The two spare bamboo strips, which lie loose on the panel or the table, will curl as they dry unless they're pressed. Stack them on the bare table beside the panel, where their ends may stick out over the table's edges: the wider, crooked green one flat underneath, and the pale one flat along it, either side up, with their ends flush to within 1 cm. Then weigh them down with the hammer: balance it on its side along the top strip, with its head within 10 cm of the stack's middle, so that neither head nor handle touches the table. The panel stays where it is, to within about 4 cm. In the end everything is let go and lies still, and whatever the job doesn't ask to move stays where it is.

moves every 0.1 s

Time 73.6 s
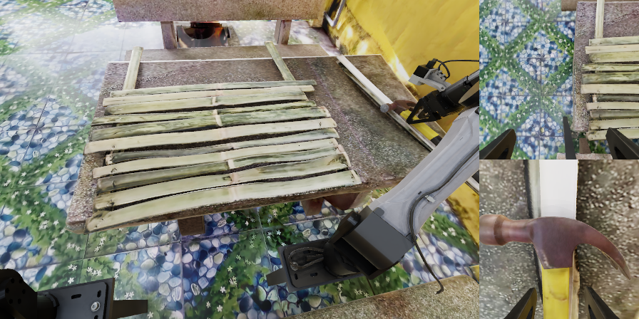C557 R634605363486597519591505542050 L404542313490588546598501520092

R500469499504501495500
R499459500506501494500
R499456499506500493500
R495458495504500494507
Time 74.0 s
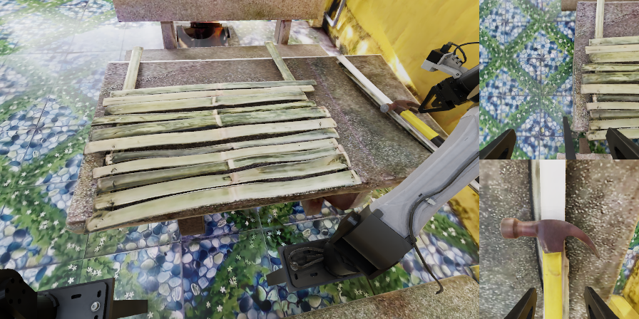C557 R635593364494596526591495541052 L404542313490588546598501520092

R492461491502500496507
R488461486500501498512
R485459482499501498509
R484454480499501498513
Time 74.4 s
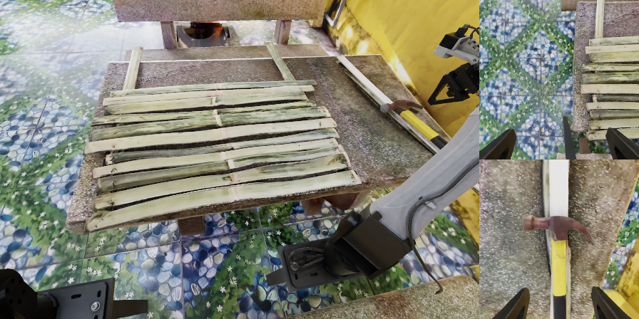C557 R632582360496596527591492541067 L404542313490588546598501520092

R484450479499501498508
R488463485
R492480490
R495495493
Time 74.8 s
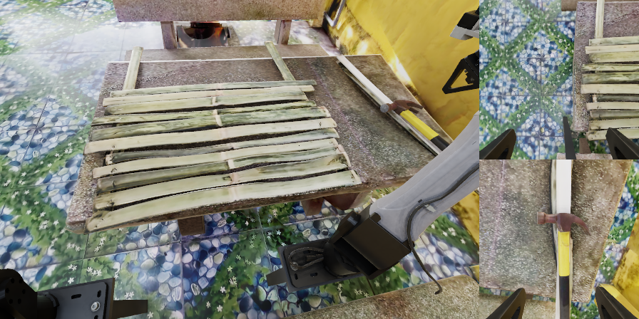C557 R630571356498596527591490541073 L404542313490588546598501520092

R498500496
R499499498
hold
hold
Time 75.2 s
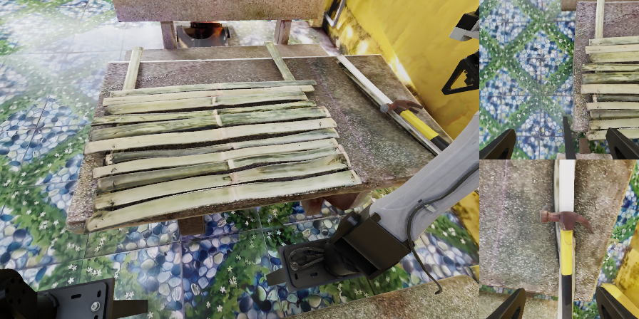C557 R629571356497596526591492541073 L404542313490588546598501520092

hold
hold
hold
hold
hold
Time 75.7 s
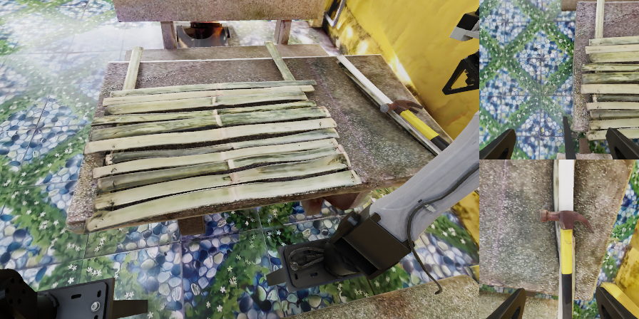C557 R629571356498597526591491540073 L404542313490588546598501520092

hold
hold
hold
hold
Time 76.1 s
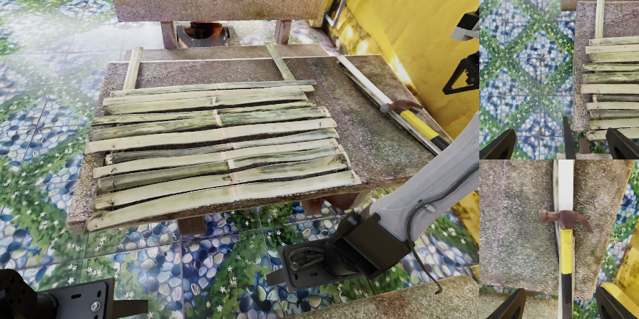C557 R629571355498597526591491540073 L404542313490588546598501520092

hold
hold
hold
hold
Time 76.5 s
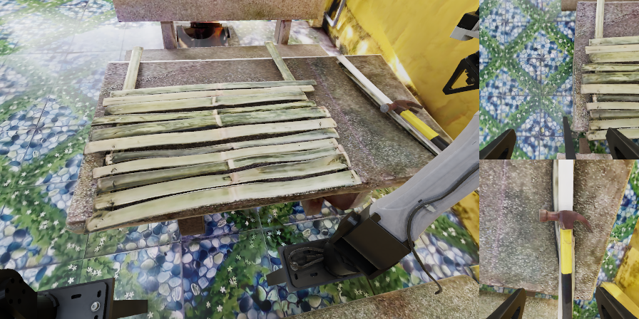C557 R629571355498597526591491540073 L404542313490588546598501520092

done
